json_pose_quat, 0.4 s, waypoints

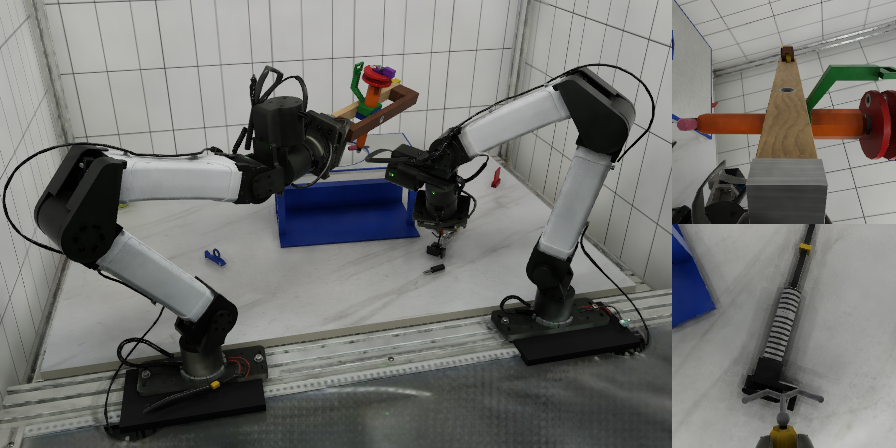R 234 -184 78, 49 -27 -83, -49 -87 0, 11. L 214 27 314, 72 -69 1, -18 -17 97, 24. Camera -759 259 685, 85 -19 -49, -22 -98 0
{"right": {"position": [0.234, -0.184, 0.078], "rotation": [0.071, 0.926, -0.240, 0.281], "gripper": 0.011}, "left": {"position": [0.214, 0.027, 0.314], "rotation": [0.614, 0.677, 0.192, 0.359], "gripper": 0.024}}

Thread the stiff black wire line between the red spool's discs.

{"right": {"position": [0.229, -0.246, 0.100], "rotation": [0.060, 0.935, -0.224, 0.268], "gripper": 0.000}, "left": {"rotation": [0.614, 0.677, 0.192, 0.358], "gripper": 0.000}}
